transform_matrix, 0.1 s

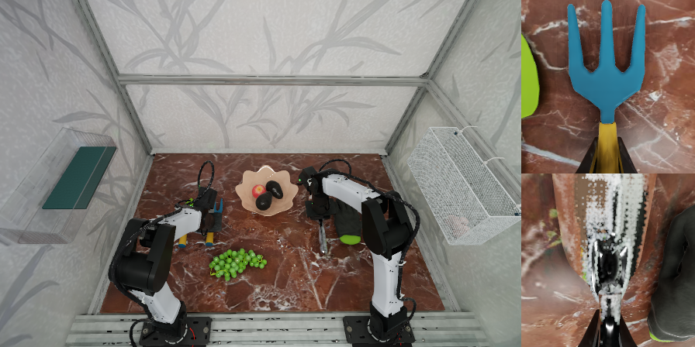R 362 -179 36, 1 -18 -98, 0 -98 18, 15. L 347 237 22, 39 -2 -92, 0 -100 2, 18. Camera -124 65 893, 64 -2 -77, -1 -100 1
right matrix: 1.000 0.005 0.009 0.362 0.007 -0.983 -0.182 -0.179 0.008 0.182 -0.983 0.036; gripper: 0.015
left matrix: 0.920 0.003 0.393 0.347 0.009 -1.000 -0.015 0.237 0.393 0.018 -0.919 0.022; gripper: 0.018

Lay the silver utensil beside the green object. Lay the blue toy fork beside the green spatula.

right matrix: 1.000 0.003 -0.018 0.353 -0.001 -0.978 -0.207 -0.181 -0.018 0.207 -0.978 0.025; gripper: 0.000
left matrix: 0.920 -0.005 0.392 0.344 -0.004 -1.000 -0.002 0.239 0.392 0.001 -0.920 0.019; gripper: 0.038
